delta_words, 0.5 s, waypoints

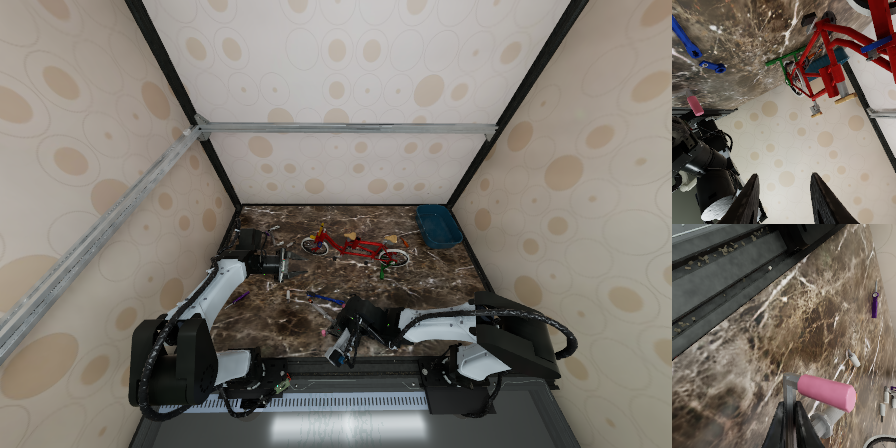R -8 736 167, -73 68 5, -58 -66 48, 9. L -97 601 328, 89 41 20, 1 -45 89, 36. Camera 793, 1 76 65, 100 -1 0

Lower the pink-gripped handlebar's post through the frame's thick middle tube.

R left 14 up 65 away 56 tipnear 19 cw 30 tipleft 8 close 9 L tipaway 0 open 1
